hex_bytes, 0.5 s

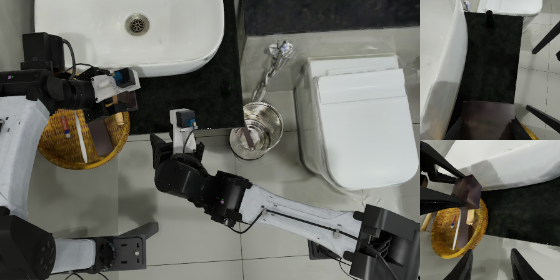R -104 697 131, -52 52 68, 83 49 27, 45. L -192 686 220, 57 80 22, 24 9 -97, 47. Camera 837, 0 98 18, 100 0 0

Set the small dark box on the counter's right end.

8199EA5DF8357927A78439DA93EA208ED81D67E847
